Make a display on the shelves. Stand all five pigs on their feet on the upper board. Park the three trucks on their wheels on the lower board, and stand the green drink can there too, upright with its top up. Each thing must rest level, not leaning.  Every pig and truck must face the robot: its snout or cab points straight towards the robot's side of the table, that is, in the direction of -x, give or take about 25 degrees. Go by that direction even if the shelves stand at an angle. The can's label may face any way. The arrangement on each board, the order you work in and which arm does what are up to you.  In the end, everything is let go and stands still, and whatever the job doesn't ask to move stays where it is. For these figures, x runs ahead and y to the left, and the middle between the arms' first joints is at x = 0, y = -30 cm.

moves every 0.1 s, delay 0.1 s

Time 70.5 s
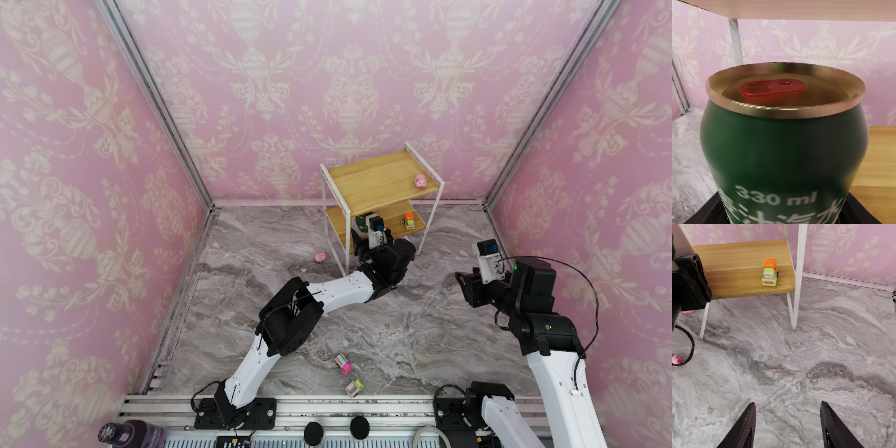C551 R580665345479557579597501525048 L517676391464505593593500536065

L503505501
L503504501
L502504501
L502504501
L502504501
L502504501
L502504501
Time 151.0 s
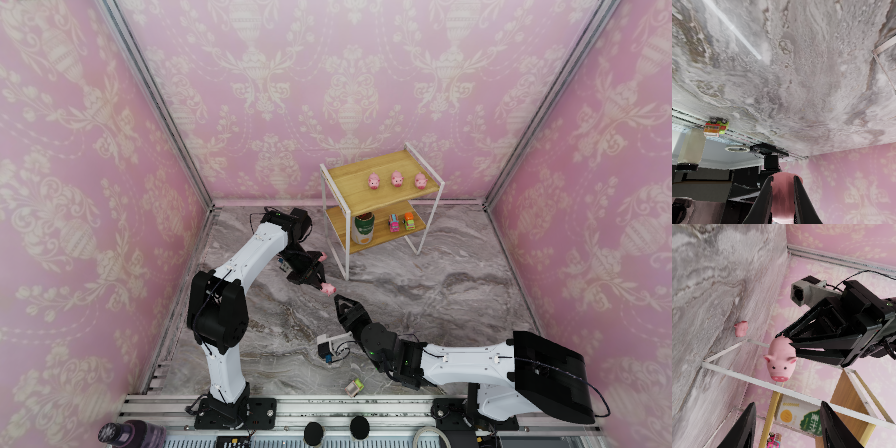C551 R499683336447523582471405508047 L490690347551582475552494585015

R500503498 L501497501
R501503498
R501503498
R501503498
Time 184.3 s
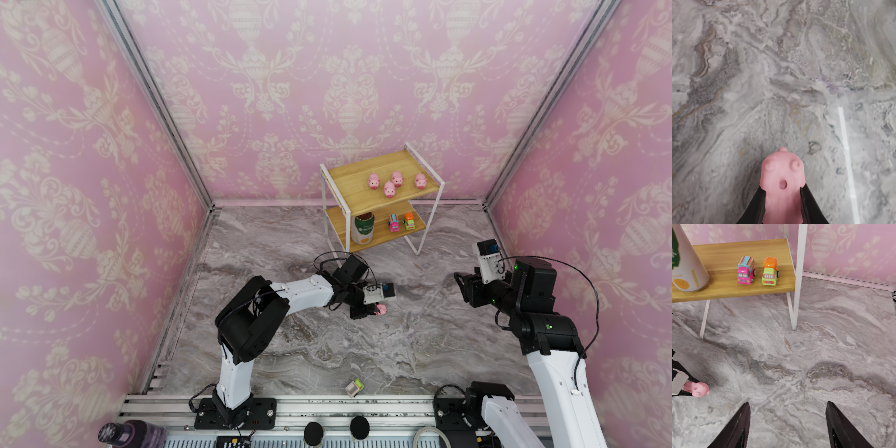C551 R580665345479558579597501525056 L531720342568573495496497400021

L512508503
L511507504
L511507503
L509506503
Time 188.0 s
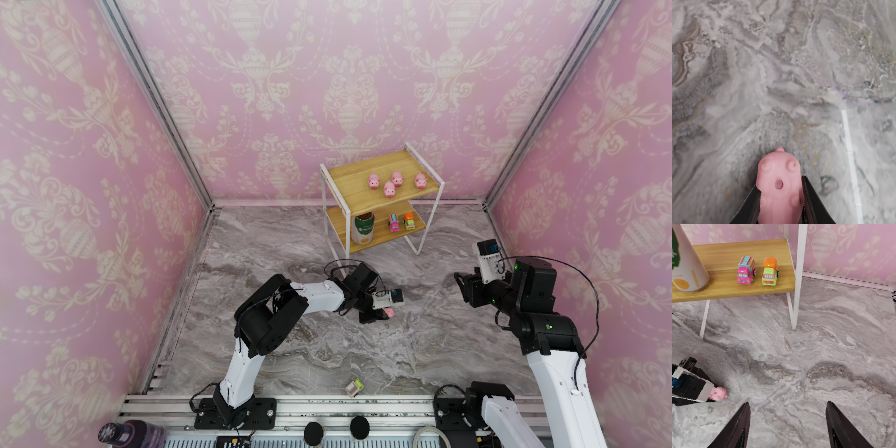C551 R580665345479558579597501525056 L537727341569572496496498400039

L497501503
L497500504
L497501504
L497501504
L497500503
L497501503
L497500504
L489492504
L482483504
L472468504500499502500
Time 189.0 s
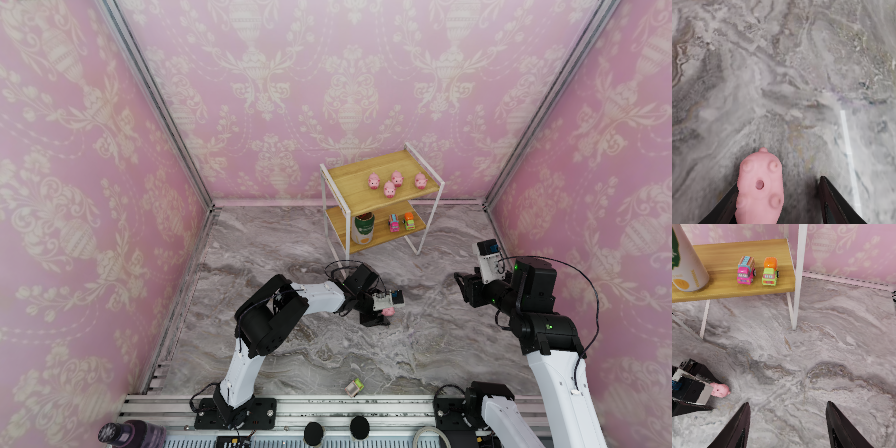C551 R580665345479558579597501525056 L537727341569572496496498400053

L464454505499499504500
L480457508499499513500
L500467508498500521500
L515481504499501528500
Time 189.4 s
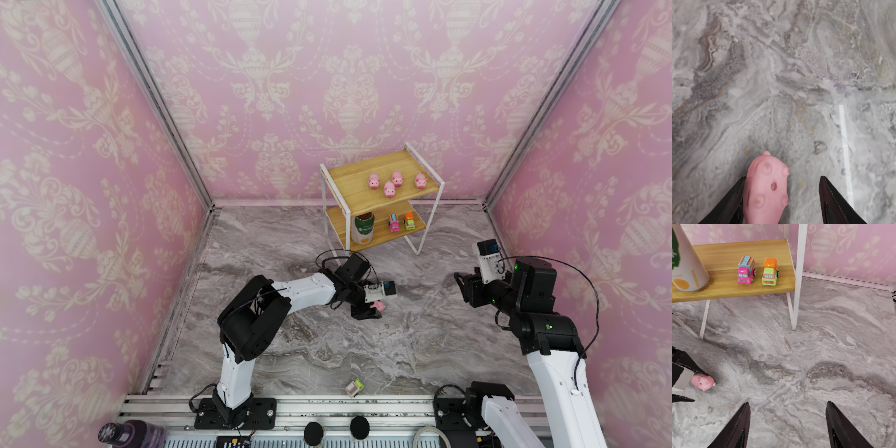C551 R580665345479558579597501525056 L531717345565576498500497400053

L514500493497501535500
L498516483495500537500
L487517482496499536500
L479510485497498529500
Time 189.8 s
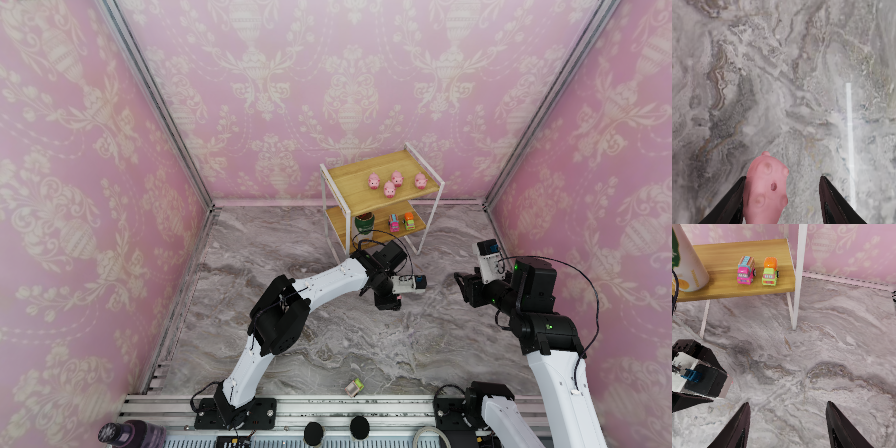C551 R580665345479558579597501525056 L543712346549587499497500400053

L479503490499498522500
L481501493499498515500
L484501496499498510500
L488501498499499507500
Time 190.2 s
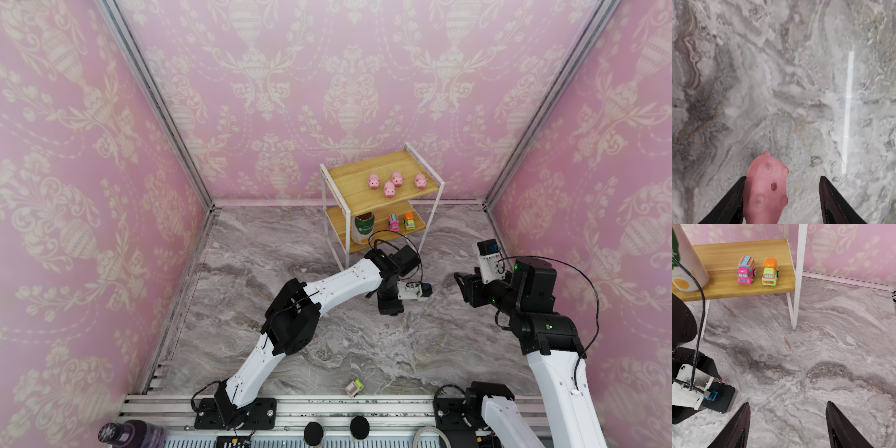C551 R580665345479558579597501525056 L540714343528596498498499400053

L492500499499499505500
L494499499499499503500
L496498499
L496498499
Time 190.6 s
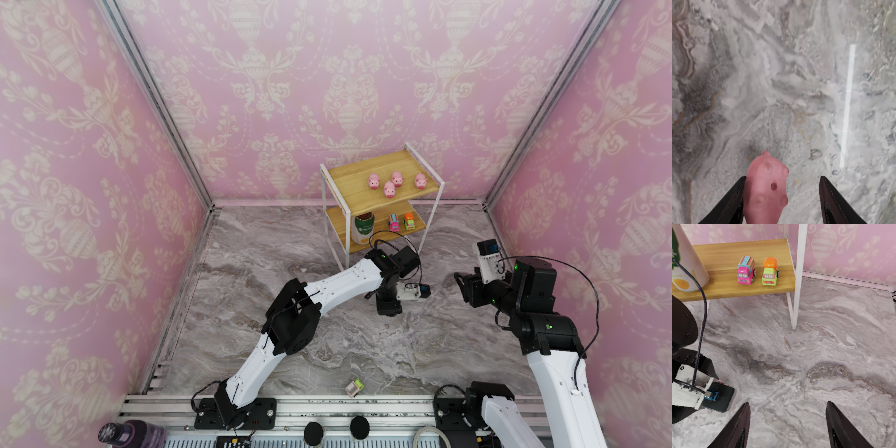C551 R580665345479558579597501525056 L538714342525597498498499400053

L496498499
L496498499
L496498499
L496498499
L497498499
L498497500
L499498500
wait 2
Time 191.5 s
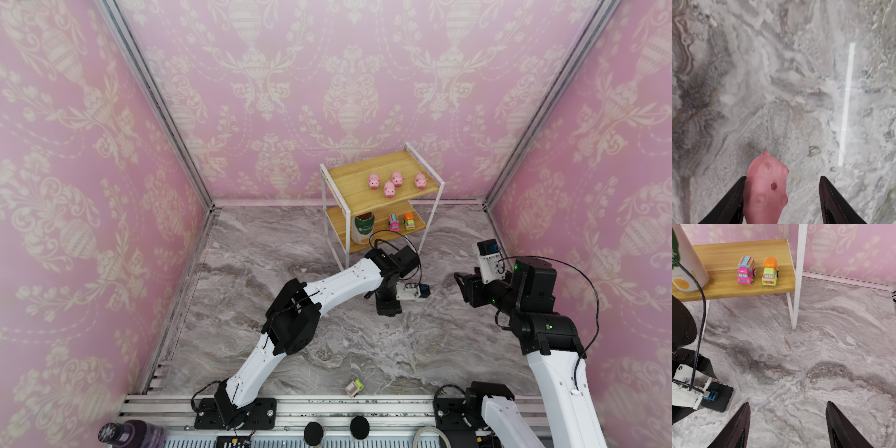C551 R580665345479558579597501525056 L538714342524597498499498400053

hold
L491501506501500507494
L482503511502499514494
L479512513502499517500
L475521510501500517500
L477520505500500514500
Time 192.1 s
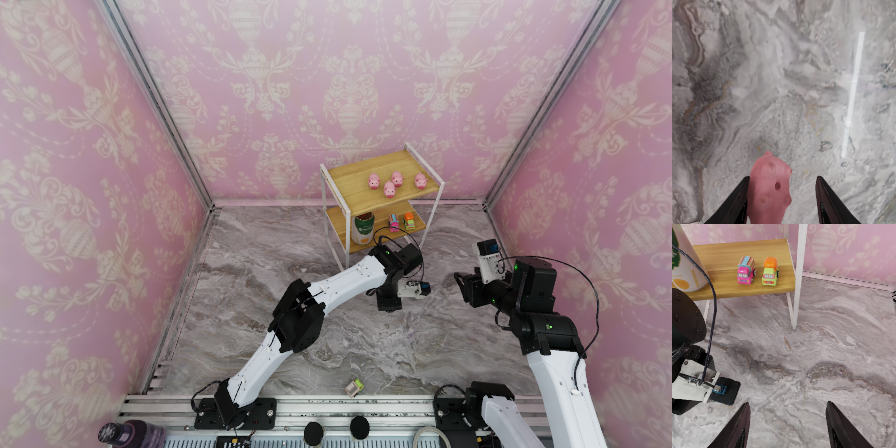C551 R580665345479558579597501525056 L536715345516599501500501400048

L484519503500501509500
L491515504500501505500
L494515503
L495518503
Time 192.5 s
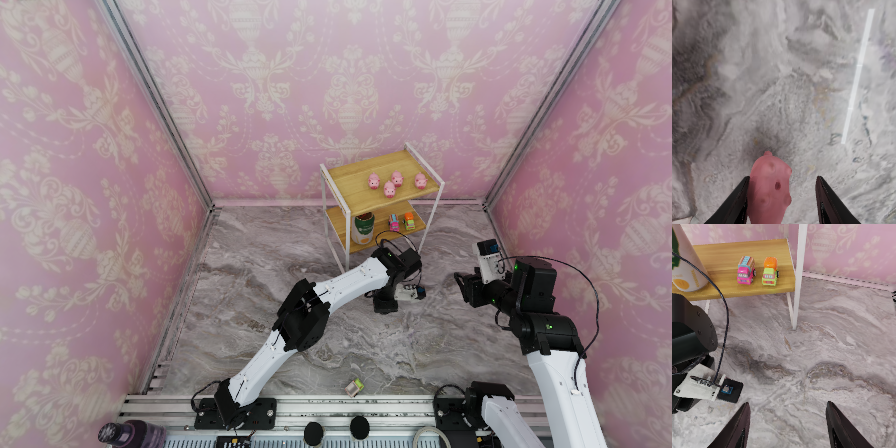C551 R580665345479558579597501525056 L533719346507600501500501400048

L495519502
L496516503
L496515503
L497514503
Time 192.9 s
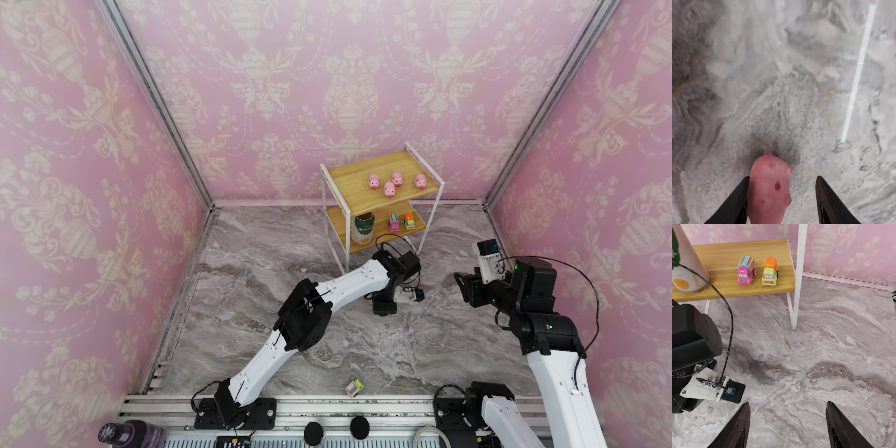C551 R580665345479558579597501525056 L532722346506600501500501400048

L496516502
L496514502
L496512502
L496510502
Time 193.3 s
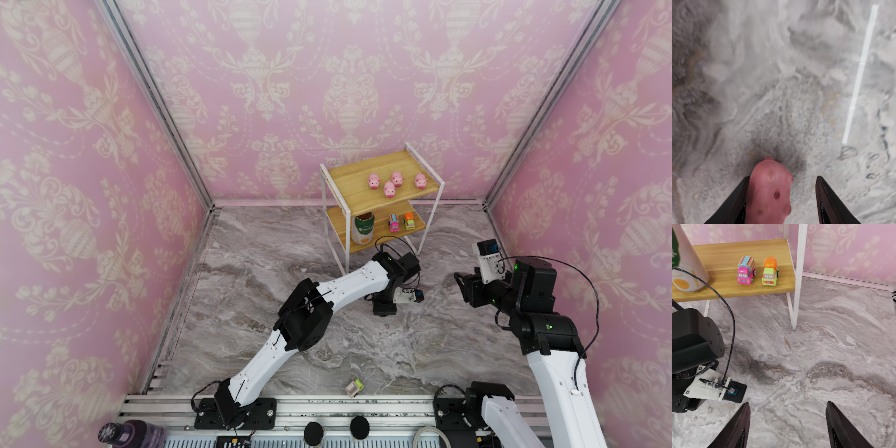C551 R580665345479558579597501525056 L532724346506600502500502400048

L496509501
L496509501
L496509501
L495509501
L495509501
L495509501
L495508501
L495508501
L496507501
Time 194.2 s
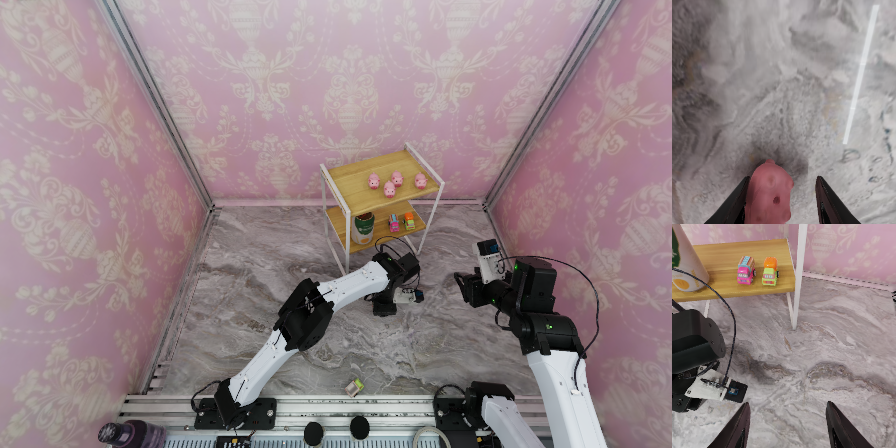C551 R580665345479558579597501525056 L532725346506600502500502400048

L497506501
L497506500
L497506500
L497505501
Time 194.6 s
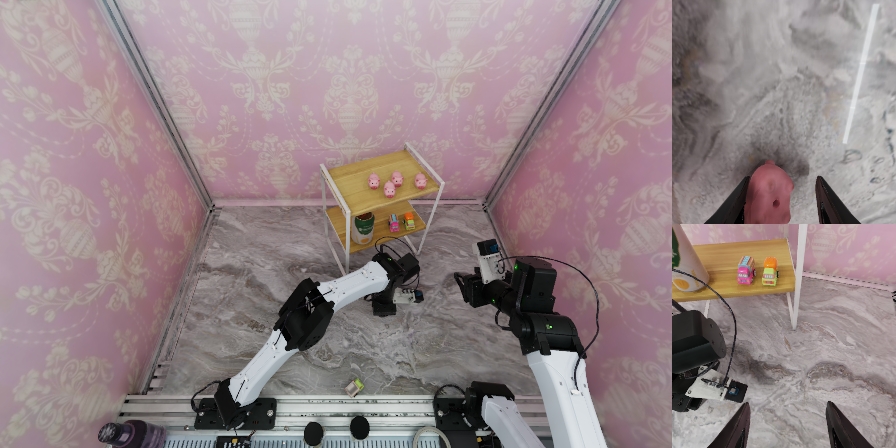C551 R580665345479558579597501525056 L532725346506600501500501400048

L497505501
L497505501
L497505501
L497505501
L497505500
L498503500
L498502500
hold
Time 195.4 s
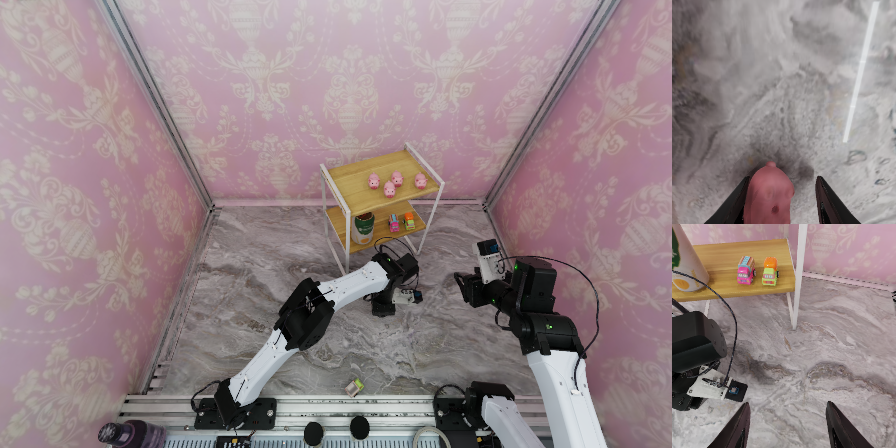C551 R580665345479558579597501525056 L532726346505600501500501400048

hold
L501501502
L503501504
L505501506
L505498506
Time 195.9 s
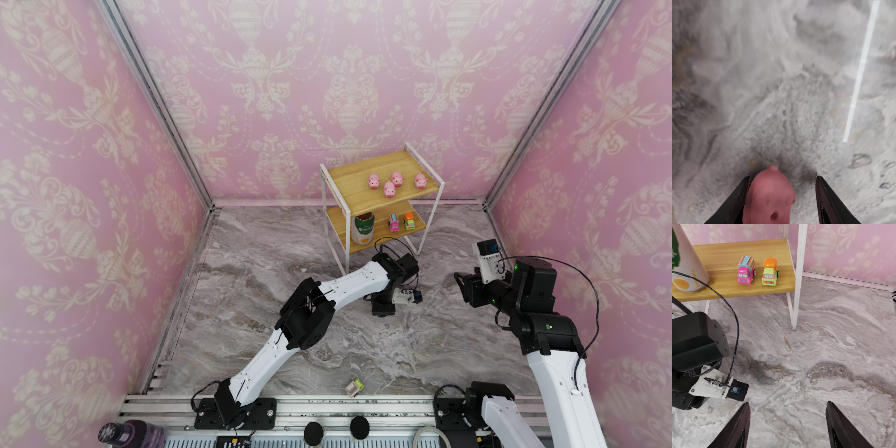C551 R580665345479558579597501525056 L532727347505600501500501400048

L504496504
L503495503
L502496502
L501496502
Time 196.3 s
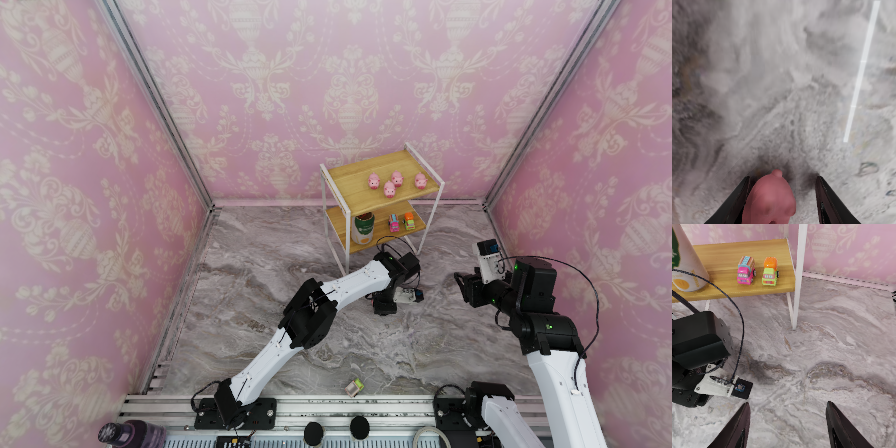C551 R580665345479558579597501525056 L533728348505600501499501400048

L501496502
L501496502
L501496502
L501496502
L501496502
L500496501
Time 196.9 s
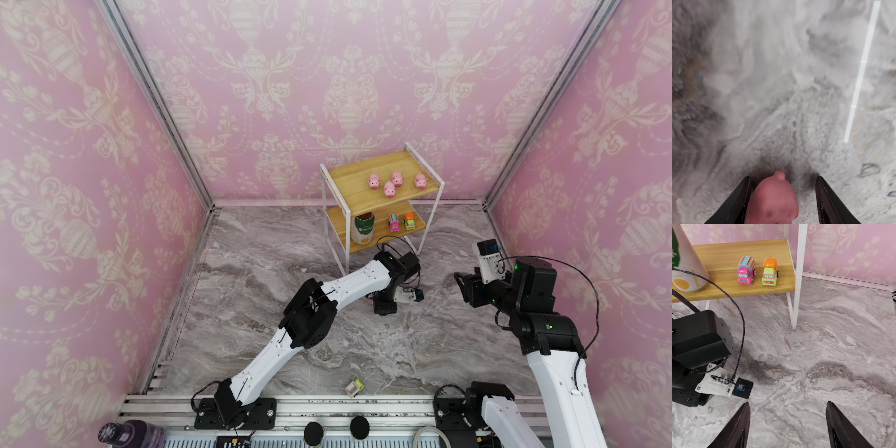C551 R580665345479558579597501525056 L533727348505600501499501400048

L500497500
L499498499
L500498499
L500498499
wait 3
R500500500500500500510 L500499499500500500460
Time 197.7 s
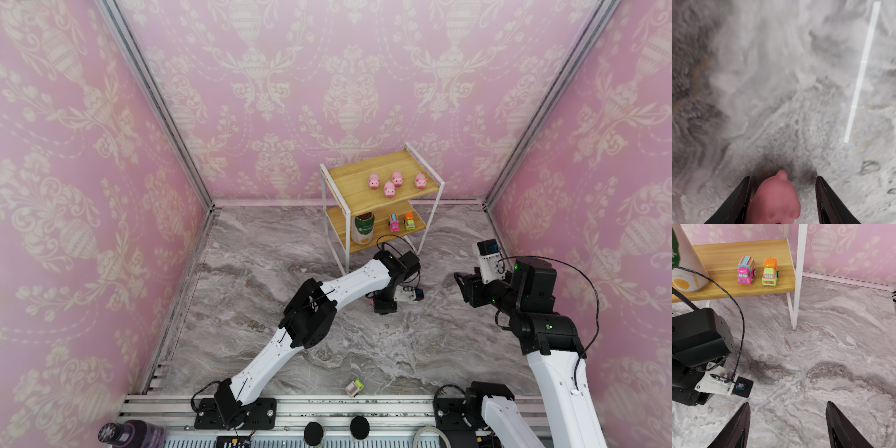C551 R580665345479558579597501525056 L533727349505600501499501400048

R500500500500500500510 L500499499500500500460
R500500500500500500506 L500499499500500500472
L500499499500500500478
L500499499500500500478
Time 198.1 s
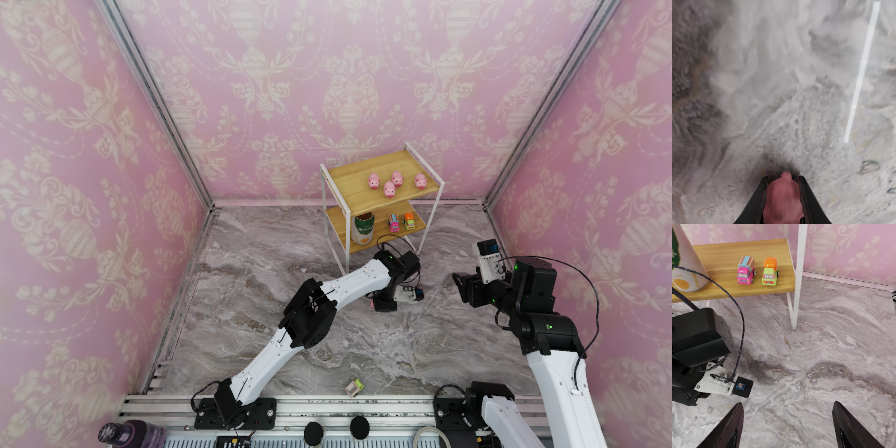C551 R580665345479558579597501525065 L533727349505600501499501400023

L500499499500500499478
hold
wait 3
L501486500
L501472500
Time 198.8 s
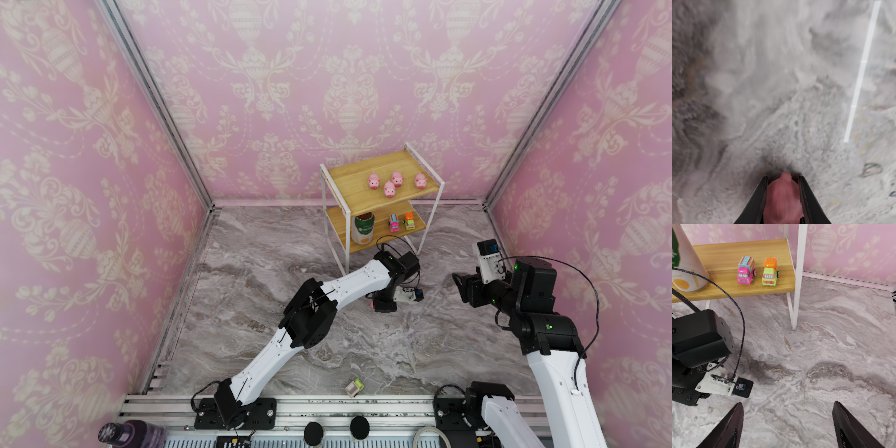C551 R580665345479558579597501525065 L533728348505600501499501400023

L502452501501498498490
L502438502501496496490
R491495503503501505500 L498443502501486490490
R482489507506502509500 L492454501501477486490
